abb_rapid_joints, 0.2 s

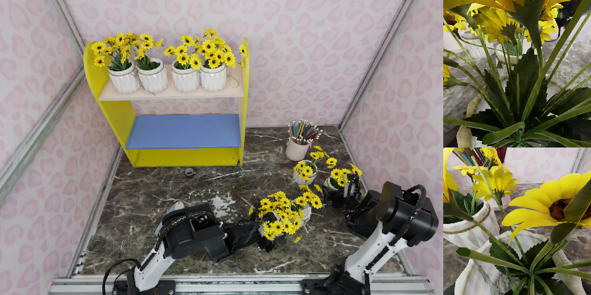R joints -33 109 23 60 -40 -13, 367 -411 46, 92 17 -35, 15 -98 -8, 89. L joints -66 126 42 68 -1 1, 207 -147 44, 42 -87 -26, -90 -43 -1, 89. Camera -113 44 881, 64 1 -77, 0 -100 -1
T_ROB_R: MoveAbsJ [-33.1,109.0,22.7,60.0,-40.1,-13.1], vmax, fine, tool0;
T_ROB_R: g_MoveTo 88.9;
T_ROB_L: MoveAbsJ [-66.2,125.6,42.4,68.2,-1.3,0.9], vmax, fine, tool0;
T_ROB_L: g_MoveTo 88.9;

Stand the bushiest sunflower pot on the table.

T_ROB_R: MoveAbsJ [-33.4,111.3,23.4,67.7,-41.9,-13.5], vmax, fine, tool0;
T_ROB_R: g_MoveTo 55.5;
T_ROB_L: MoveAbsJ [-66.5,127.1,42.7,73.2,-1.5,0.6], vmax, fine, tool0;
T_ROB_L: g_MoveTo 55.5;
